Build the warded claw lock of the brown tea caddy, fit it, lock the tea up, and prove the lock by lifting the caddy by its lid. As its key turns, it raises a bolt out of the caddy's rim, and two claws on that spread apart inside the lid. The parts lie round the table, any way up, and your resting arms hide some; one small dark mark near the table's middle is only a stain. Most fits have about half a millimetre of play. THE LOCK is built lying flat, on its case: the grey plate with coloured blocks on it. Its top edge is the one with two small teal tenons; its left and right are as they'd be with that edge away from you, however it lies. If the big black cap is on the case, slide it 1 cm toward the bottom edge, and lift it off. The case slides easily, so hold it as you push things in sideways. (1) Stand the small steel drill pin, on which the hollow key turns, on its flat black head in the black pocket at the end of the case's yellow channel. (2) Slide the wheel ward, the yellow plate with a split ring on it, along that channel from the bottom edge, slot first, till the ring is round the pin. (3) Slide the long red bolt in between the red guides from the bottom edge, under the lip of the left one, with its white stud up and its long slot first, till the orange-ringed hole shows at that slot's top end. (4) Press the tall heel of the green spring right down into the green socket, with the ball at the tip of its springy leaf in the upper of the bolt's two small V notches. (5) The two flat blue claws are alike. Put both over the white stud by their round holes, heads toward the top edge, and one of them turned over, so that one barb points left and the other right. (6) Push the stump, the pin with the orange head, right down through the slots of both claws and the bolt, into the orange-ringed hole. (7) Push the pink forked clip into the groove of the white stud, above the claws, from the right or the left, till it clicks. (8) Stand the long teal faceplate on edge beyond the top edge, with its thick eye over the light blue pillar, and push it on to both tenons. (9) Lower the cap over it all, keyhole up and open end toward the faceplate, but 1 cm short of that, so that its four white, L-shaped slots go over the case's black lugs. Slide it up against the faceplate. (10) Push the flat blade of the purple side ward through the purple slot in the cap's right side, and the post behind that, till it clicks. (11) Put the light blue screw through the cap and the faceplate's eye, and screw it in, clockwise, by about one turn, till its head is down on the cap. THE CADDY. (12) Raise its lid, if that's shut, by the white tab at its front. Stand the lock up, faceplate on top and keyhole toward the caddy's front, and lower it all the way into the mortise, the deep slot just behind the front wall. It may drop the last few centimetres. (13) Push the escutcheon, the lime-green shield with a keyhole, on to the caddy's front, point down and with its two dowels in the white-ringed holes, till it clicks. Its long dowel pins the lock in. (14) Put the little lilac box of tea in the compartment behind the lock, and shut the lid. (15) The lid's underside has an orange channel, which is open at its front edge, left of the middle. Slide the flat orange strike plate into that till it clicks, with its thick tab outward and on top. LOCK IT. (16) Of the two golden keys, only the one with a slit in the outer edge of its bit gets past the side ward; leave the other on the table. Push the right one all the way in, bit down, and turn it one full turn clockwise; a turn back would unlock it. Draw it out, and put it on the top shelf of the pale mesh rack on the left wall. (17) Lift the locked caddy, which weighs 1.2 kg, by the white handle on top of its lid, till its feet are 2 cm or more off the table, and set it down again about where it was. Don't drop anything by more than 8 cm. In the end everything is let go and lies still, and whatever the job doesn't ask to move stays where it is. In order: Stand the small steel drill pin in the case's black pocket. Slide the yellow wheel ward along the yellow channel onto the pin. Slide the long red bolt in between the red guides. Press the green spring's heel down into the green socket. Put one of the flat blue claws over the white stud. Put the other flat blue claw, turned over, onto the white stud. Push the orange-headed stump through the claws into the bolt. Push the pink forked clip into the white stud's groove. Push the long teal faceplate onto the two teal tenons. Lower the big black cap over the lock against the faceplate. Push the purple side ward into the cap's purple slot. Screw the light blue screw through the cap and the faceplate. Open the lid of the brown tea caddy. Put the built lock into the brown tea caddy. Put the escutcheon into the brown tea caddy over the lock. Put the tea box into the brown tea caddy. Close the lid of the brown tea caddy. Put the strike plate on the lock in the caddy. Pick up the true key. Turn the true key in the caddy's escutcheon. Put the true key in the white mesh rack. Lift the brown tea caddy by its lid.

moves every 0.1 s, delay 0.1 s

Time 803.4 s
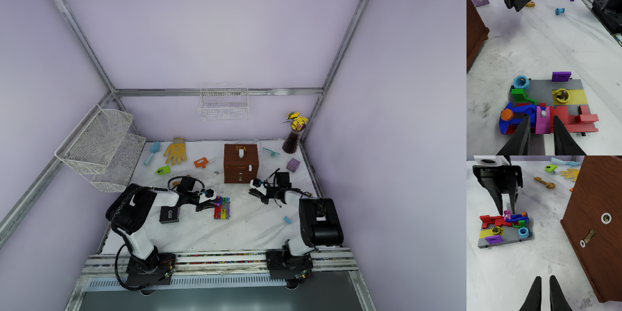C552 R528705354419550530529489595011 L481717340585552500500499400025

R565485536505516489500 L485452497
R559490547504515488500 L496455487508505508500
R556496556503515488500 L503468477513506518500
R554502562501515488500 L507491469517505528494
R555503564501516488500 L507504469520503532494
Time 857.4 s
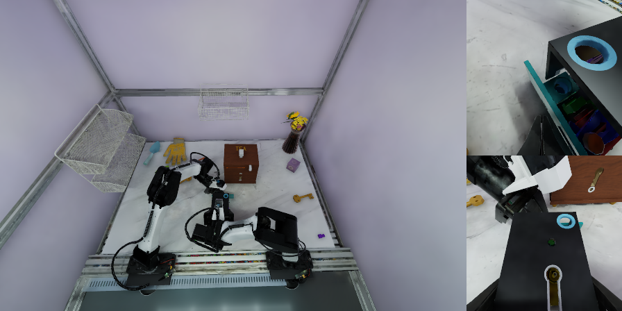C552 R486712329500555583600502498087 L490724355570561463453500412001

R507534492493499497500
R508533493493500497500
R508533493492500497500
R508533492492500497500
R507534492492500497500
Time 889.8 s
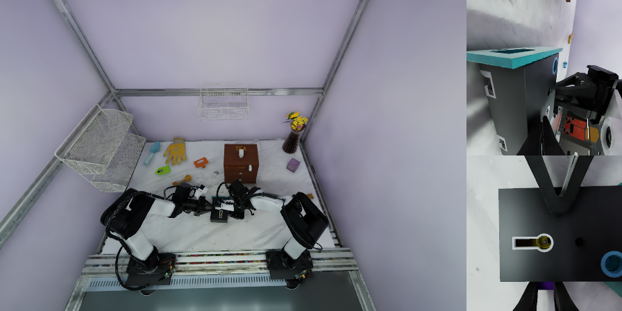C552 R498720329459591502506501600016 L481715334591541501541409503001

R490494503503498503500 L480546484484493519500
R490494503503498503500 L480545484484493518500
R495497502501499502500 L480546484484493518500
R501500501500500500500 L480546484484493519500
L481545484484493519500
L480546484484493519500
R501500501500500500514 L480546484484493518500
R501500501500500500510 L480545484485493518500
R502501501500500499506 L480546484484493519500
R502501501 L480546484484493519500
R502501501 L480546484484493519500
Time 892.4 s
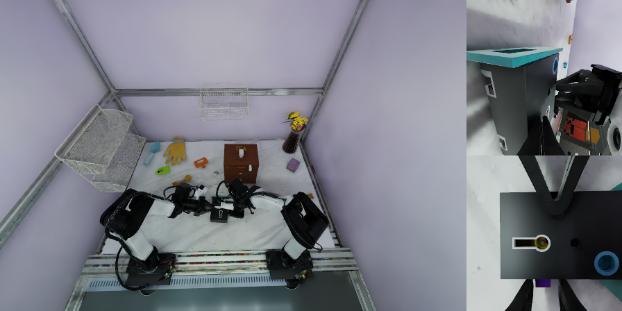C552 R498716330458591503506499600026 L480715333591541501541409503001

R547462487499510498500 L490518493493497508500
R573485480496518496500 L491516493494497507500
R594509472493523493510 L491517485492498507500
R599521468491524492510 L491518477491499507500
R595521468492523494506 L490518474491499507500
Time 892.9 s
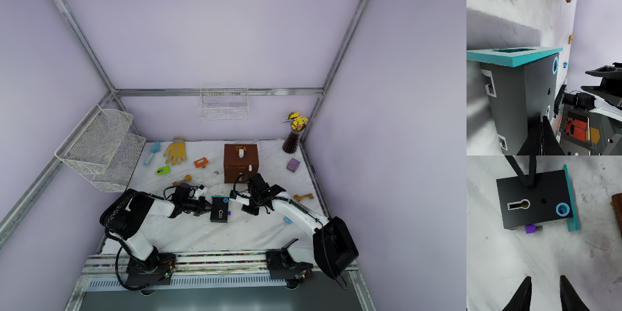C552 R519704331458589516526495596032 L480715333591541502541409503001

R592518469493522496500 L490518474491499507500
R588518466493521498500 L491518474491499507500
R583518463492519500500 L491518474491498508500
R572519462492515503500 L491517480491498508500
R561518463494511505500 L492517486492497507500
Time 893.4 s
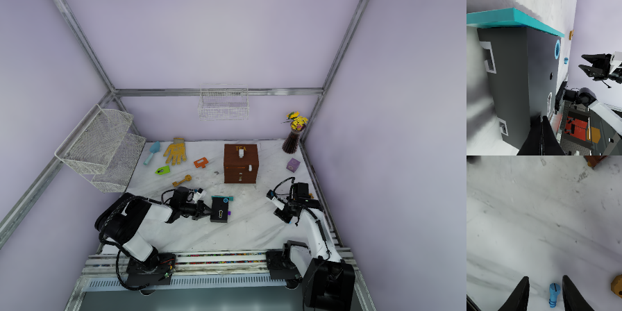C552 R561707328473591531564493576035 L479715328591541501541409503001

R536515468495504506500 L495510495495498505500
R516511475497499506500 L498503499498499502500
R496506483498494506500 L500493500500499500500
R489503487498495506500 L501485502501500499500
R487502489498497506500 L500467501
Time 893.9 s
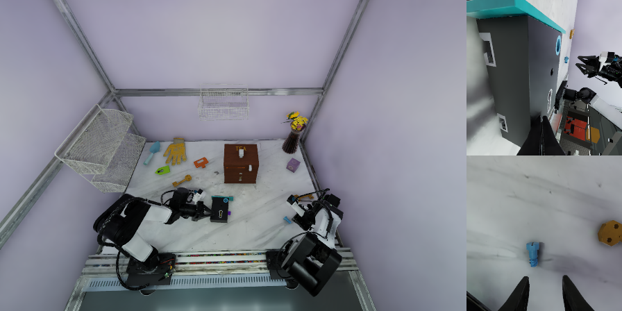C552 R579711322477592533573494568035 L479715327591542501542409504001

R486502489497499506500 L501451503503500499500
R487502489497500506500 L498430513511502502500
R487502489497500506500 L493422521517503506500
R488502490497500505500 L487421525521504512540
R490502492497500504500 L481428524523505516540
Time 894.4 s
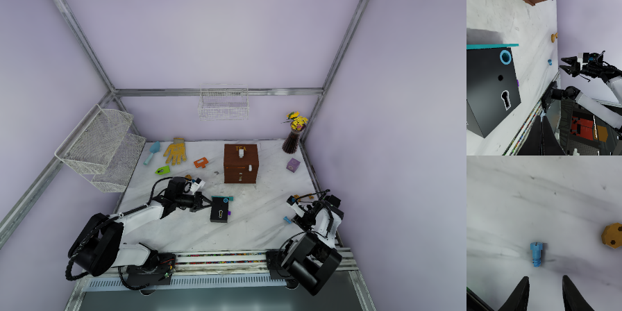C552 R578711321474591532571496570035 L479686334591541507541410486020

R493503494498500503500 L478434520522506520521
R495503496 L477435518522508521500
R498502498 L477439517520509521500
L478446516518510521500
L481467509512509519500
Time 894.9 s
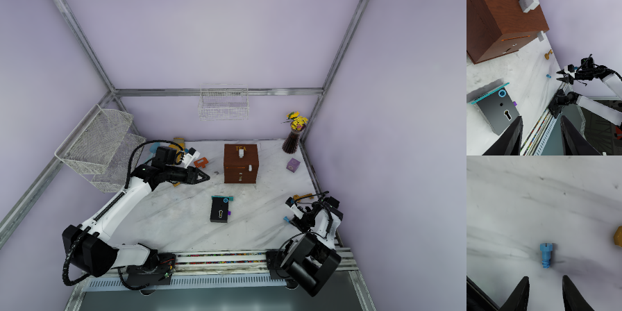C552 R576712319471591530572500570035 L475656346584552516554427458041

L483480502508507515500
L487496495503505511500
L490501494501503507500
L493501496501501504500
L495498499
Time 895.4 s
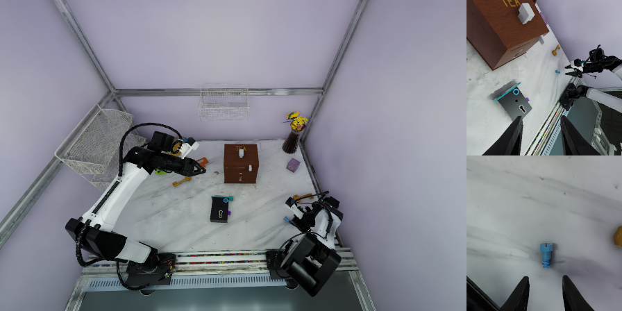C552 R576712319471591530571500570035 L472649348577562515559438448041

L496496501
L496496502
L497495502
L498495502
L499496501
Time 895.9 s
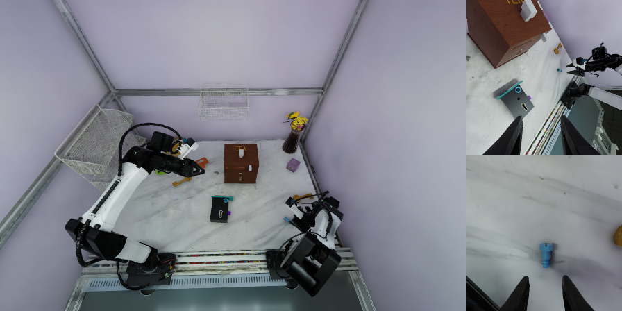C552 R576712319471591530571500570035 L470649348576563515560440448041

L500497500
hold
hold
R499509503
R498518505
R498518504
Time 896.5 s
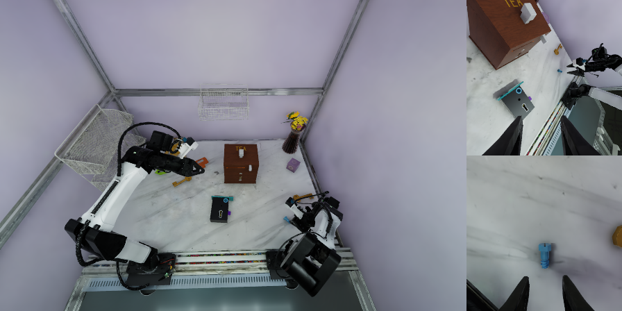C552 R576713319471591531571499570035 L470648348576563516560440447041

R498518505
R500516507
R499517506
R499513505
R500510505
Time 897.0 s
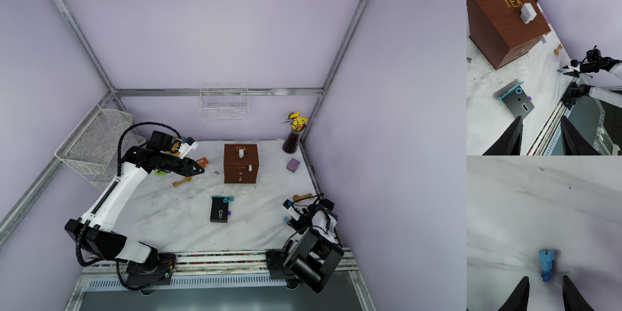C552 R575720320471591530571499570035 L470648348576563516560440447041

R500509505
R499510504
R498511503
R498510503
R498510503
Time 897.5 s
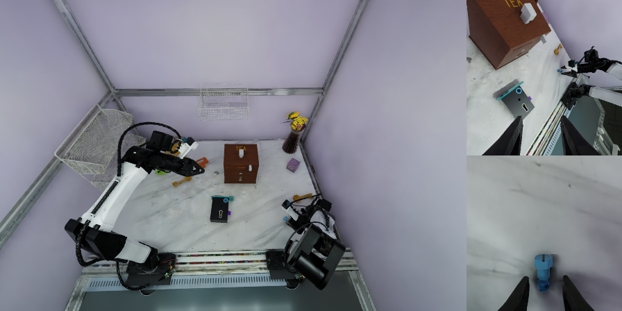C552 R575723321471591531571498570035 L470648348576563516560440447041

R498507502
R499505502
R499503501499501500494
R499503500499501500494
R498503499499501500488
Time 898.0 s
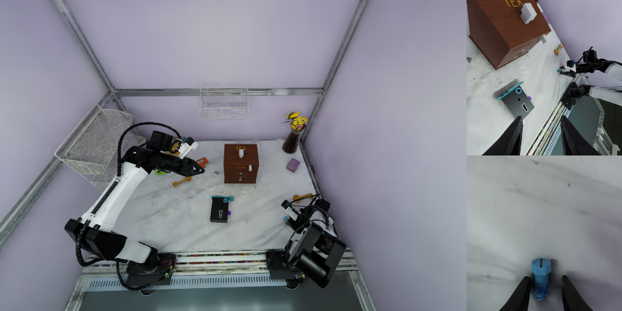C552 R575724322472590532571497570030 L470648348576563516560440447041

R498502499498501501488
R499501499499501500488
R500501500499501500489
R501501499499500500490
R501501499499500500492
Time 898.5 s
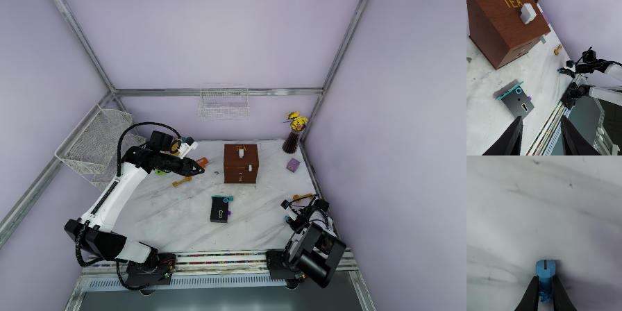C552 R574725322472590532572498569013 L470648348576563516560440447041

R501500499499500500492
R501501499499500500495
R501501499499500500504
hold
hold
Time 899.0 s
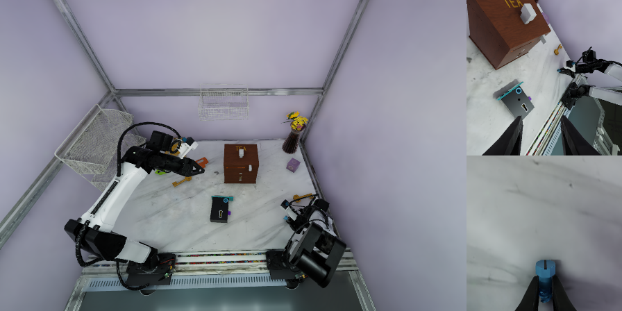C552 R574725322471590532572499569013 L470648348576563516560440447041

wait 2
R501496499
R500493499
R498474499
R497456501501499499500
R475445511507494495500
R451446515511489494500
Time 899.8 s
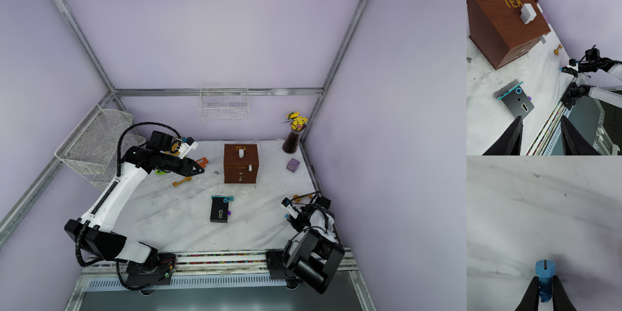C552 R574717324473590534571495570013 L470648348576563516560440447041

R431453515513486496500
R433455518514490498500
R438454526517493500500
R441450535521495502500
R441446541524495505500
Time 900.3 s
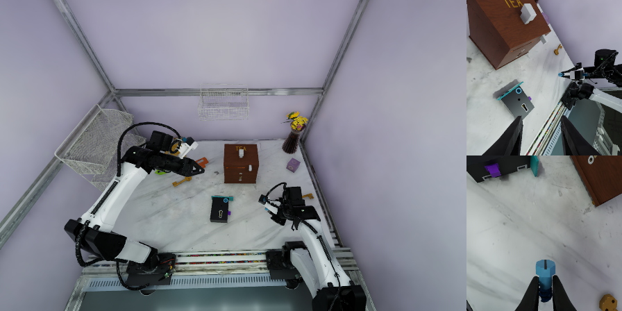C552 R544700327465585539545478587013 L470648348576563516560440447041

R439442545527494508500
R435438547528492513500 L510504501
R431435547528489516500 L520508501499501500500
R428431547528487520500 L526514503
R424426546528484523500 L526521507
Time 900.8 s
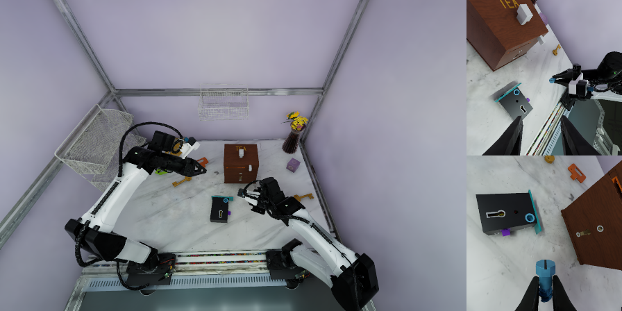C552 R516686339448571548529462588013 L475647347577562515558440445041

R425426541525482526500 L518524510498498501500
R426426536523480527500 L513523511498497502500
R441434526520483524500 L508519511498498502500
R455442518518486521500 L505517509498498502500
R473453510514491515500 L503517507497499502500
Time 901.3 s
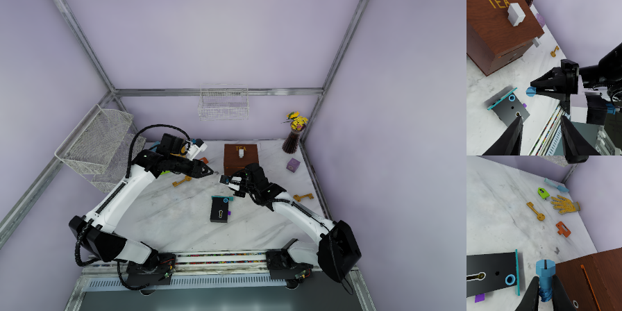C552 R494673350427551546523455586013 L479650348577561516559440445041

R483462507511494511500 L503516506497499502500
R489467505510496509500 L502516505497499502500
R492472504509497507500 L502517505497499502500
R493475504508498506500 L502515504497500502500
R494476504507499506500 L502510502
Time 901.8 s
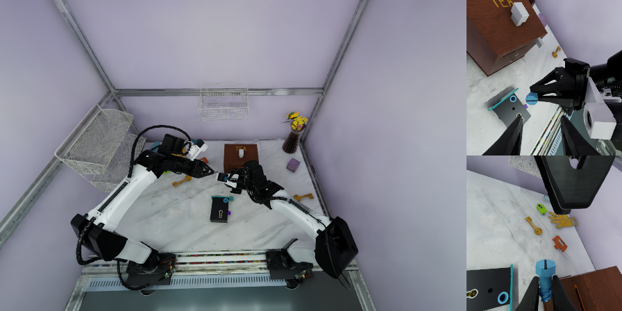C552 R490669351421543544521453585013 L480652349577562516560440447041

R495478504507499505500 L501503501
R496484503505499504500
R498491501503500502500
R500497500
hold
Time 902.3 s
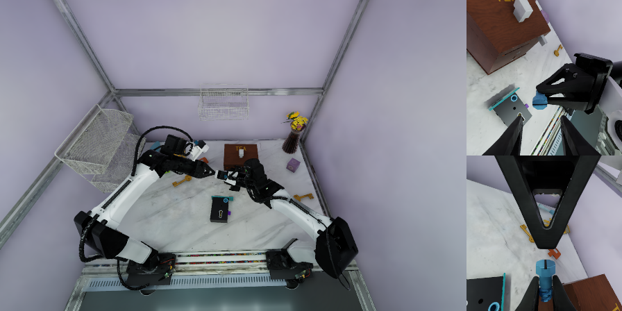C552 R488663352418536545523449583013 L480654349576563515560440447041

hold
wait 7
L503503501500499499500
L506507502501498499500
L507508503501497499500
L508504503501497499500
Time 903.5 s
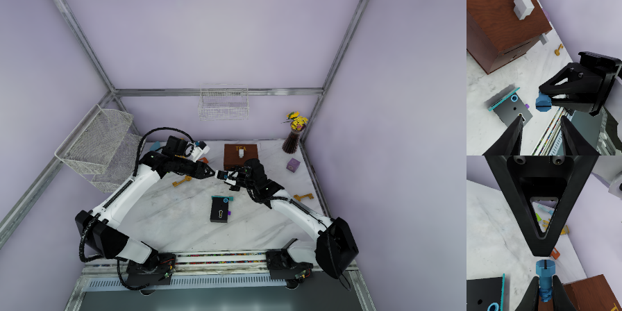C552 R488663352419536546523448582013 L481657349576563515560440448041

R500502500 L508499505502497498500
L508498505503498498500
L507500505502498499500
L507501504
L507502504
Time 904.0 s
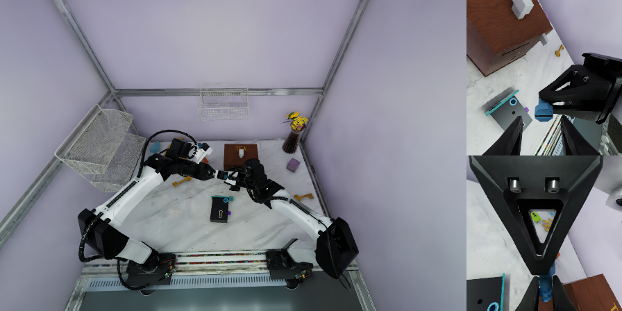C552 R488663352419536546523448582013 L484659350576563516560440447041

L505503504
L503502504
L502501504499498499494
L502501504499498499494
L502502503499498500488
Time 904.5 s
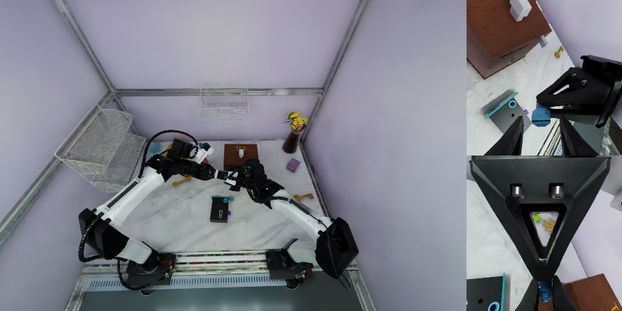C552 R488663352419537546523448582013 L485659350577562517560440447037

L501502503499498500488
L501502502499499500488
L501503502499499500488
L501503501499500500488
L501501500500500500490
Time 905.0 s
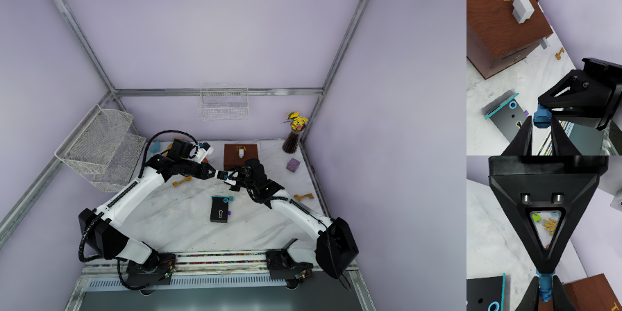C552 R488663352419537546523448583013 L485659351576562518561440448019

L501501500500500500494
L501501500500500500494
L501501500500500500494
L501501500500500500504
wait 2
R499499500500499500514
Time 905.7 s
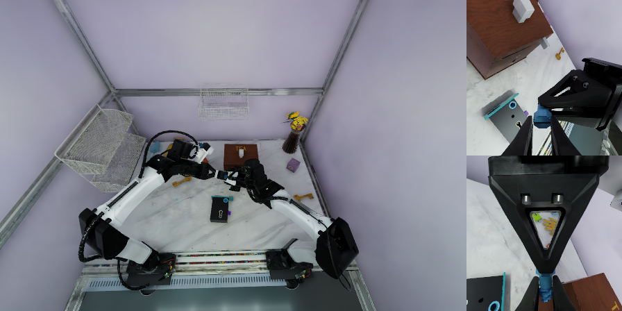C552 R488663352419537546523449583013 L485659351576562518561440448019

R499499500500499500511
R499499500500499500507
L498499501
L498499501
L498499501
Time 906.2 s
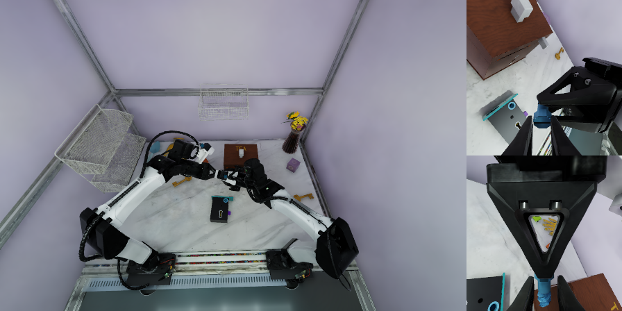C552 R488663352419537546523448582024 L486659351577562518561440448019

hold
hold
hold
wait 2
R506499499
R510497497
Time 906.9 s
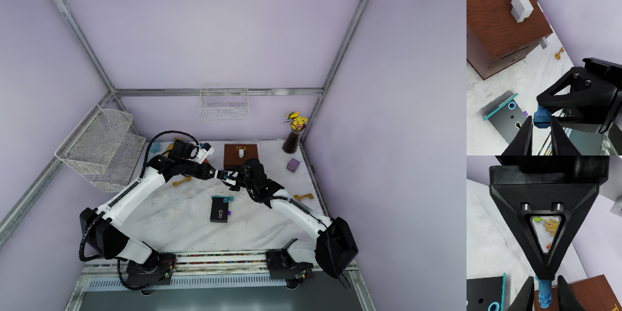C552 R488663351419537545522449583024 L486660351576562518561440448019

R525491486
R540484476500501500500
R531502462490507495500
R514531451477512489500
R497563451467517481494
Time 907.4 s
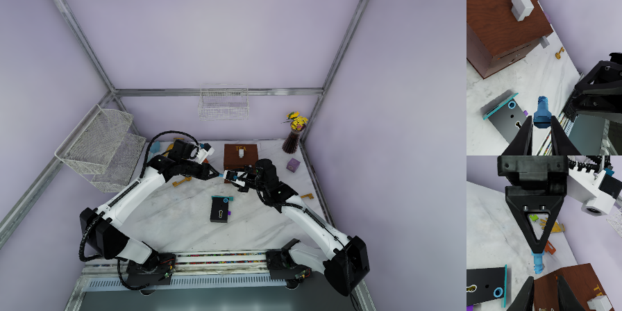C552 R496656345419536547525449582024 L486660351576562517561440448019

R497579458463524474494
R502576469468531469488 L499498500
R504566476474535466489 L499498500
R505556481485536464491 L500503499506506505500
R507552484492536463500 L501508498511512510500
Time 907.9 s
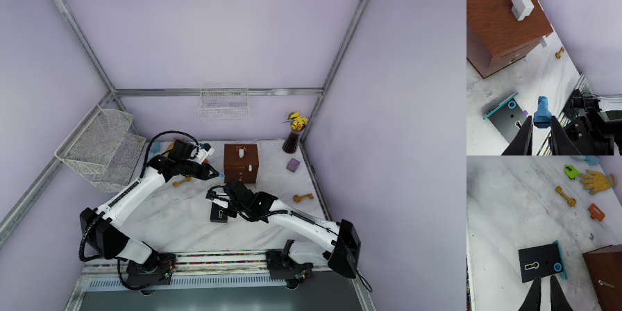C552 R487680325446576536526475593007 L486660351576563517561440448019

R509547488502534461500 L503517497517520516500
R510542492510532460500 L505526496520525520500
R510533498520526461500 L505531493521530523500
R511526502528521462500 L503531493522532524500
R511517508535513465500 L501529494522534524500
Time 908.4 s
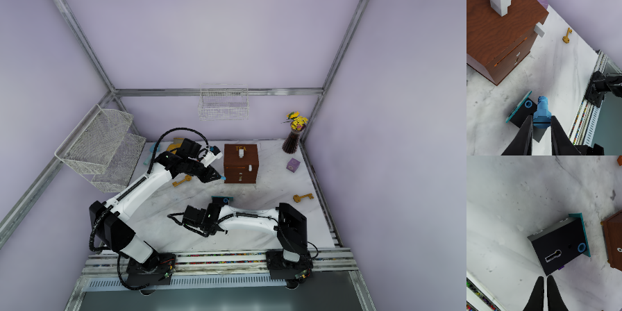C552 R479699316499589546537458583002 L488665350567573514553465423019

R509509514541507469500 L500529493521535524500
R507501521544499473500 L500529493519536523500
R502494526546492477500 L500530493518537523500
R504495529538491483500 L499529493516538523500
R504499529529492488500 L499529492515539523500
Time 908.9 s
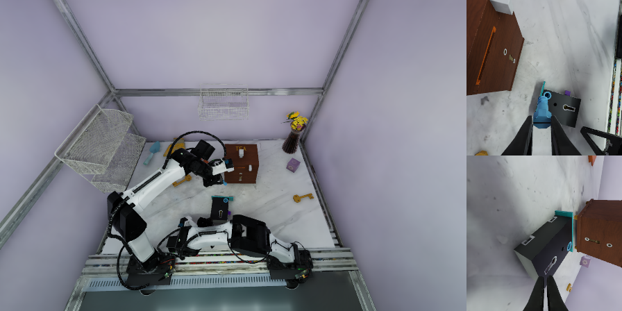C552 R476710319525556579517417553002 L491676349548587508515501401019

R505500523520495493500 L498528492513540522500
R506502517514496494500 L497528491511541522500
R507501513510497494500 L497528492510541522500
R508499510508498493500 L497528491508542522500
R508498507507498493500 L495528490506542522500
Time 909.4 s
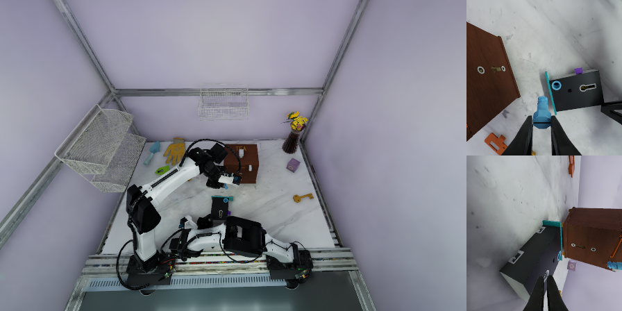C552 R475711323522547586515412544002 L493683348531595506469516406019

R508497506507498493500 L494527489505543522500
R509497506507498493500 L493527489503543522500
R509497506507498493500 L493526489502543522500
R508498505506498493500 L493532490500536519500
R506498504504499495500 L492538491499529516500
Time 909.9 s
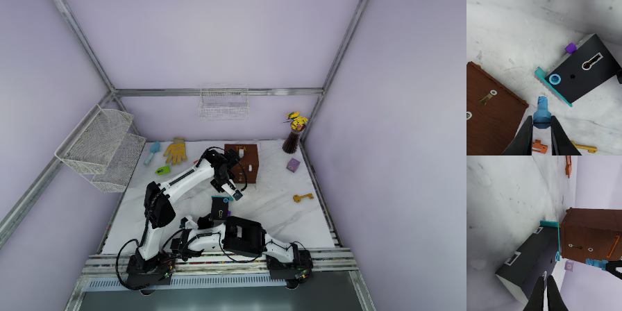C552 R476711324522543588513410541002 L495692347511599505424512436019

R504498503502499496500 L491537491498518512500
R503498501 L491535492497510509500
R502499500 L494528494497505506500
L496522494497503504500
L496516494497501504500
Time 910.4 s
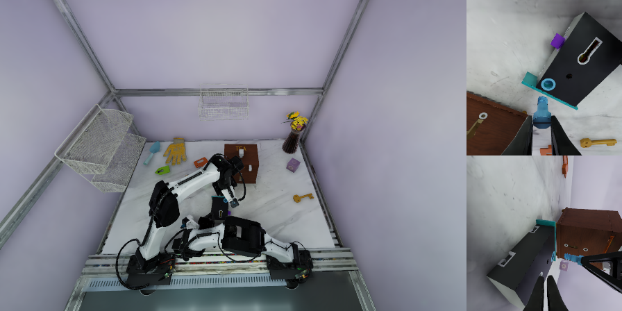C552 R477711325523539589509408538002 L494701346503600505412505453019

L495514492496501504500
L494513492496500504500
L494513491496500504500
L494513491496500504500
L494511492496500504500
